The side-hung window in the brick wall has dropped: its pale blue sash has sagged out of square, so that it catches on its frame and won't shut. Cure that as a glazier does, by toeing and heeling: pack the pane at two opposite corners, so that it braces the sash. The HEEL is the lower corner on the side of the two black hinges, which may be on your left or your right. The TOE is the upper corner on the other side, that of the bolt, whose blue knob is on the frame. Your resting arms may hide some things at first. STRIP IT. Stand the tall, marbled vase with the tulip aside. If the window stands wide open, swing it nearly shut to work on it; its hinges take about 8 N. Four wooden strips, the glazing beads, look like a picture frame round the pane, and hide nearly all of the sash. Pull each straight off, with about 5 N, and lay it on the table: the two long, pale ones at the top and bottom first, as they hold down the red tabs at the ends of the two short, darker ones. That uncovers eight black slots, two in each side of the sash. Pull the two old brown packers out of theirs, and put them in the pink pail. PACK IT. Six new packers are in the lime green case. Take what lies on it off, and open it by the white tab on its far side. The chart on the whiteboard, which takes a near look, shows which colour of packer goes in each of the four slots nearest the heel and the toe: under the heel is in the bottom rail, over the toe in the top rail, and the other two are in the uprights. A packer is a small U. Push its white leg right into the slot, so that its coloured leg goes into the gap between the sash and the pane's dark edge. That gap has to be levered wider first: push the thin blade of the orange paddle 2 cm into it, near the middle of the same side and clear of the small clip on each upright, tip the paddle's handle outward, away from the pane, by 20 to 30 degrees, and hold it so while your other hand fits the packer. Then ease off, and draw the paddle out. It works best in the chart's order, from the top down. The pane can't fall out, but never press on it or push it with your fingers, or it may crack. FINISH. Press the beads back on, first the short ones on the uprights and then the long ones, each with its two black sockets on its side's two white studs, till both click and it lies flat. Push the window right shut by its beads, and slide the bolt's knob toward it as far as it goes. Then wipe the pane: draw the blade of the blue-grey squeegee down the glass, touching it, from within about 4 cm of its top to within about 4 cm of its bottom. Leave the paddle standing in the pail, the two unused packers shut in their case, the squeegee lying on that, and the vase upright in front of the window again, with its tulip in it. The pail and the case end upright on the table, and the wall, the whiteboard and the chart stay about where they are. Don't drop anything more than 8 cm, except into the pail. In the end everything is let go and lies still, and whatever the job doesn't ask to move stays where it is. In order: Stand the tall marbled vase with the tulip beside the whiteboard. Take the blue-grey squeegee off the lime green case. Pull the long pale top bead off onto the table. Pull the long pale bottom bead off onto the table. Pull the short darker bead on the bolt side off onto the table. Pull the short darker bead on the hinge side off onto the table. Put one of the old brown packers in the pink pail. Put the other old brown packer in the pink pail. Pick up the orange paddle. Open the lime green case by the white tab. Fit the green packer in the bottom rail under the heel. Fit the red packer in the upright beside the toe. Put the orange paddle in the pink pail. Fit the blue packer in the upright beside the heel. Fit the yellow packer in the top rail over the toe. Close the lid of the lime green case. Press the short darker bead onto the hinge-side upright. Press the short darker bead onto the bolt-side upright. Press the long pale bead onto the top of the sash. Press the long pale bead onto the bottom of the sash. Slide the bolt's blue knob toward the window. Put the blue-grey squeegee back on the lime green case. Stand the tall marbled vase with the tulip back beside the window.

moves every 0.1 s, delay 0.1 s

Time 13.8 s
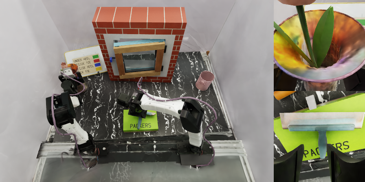C559 R501717337509593534597499477046 L391703408474500597597500526072

L494499496501496500490
L494499496501496500519
L494499496501496500519
L494499496501496500518
L496499496501497500500
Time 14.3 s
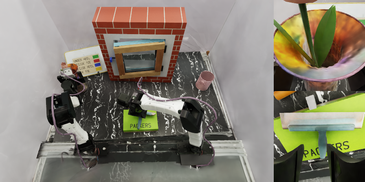C559 R501717337509593534597499477046 L391703407472500596596500528088

L498498497
L500498499
L501497500
L501497500
L501497500
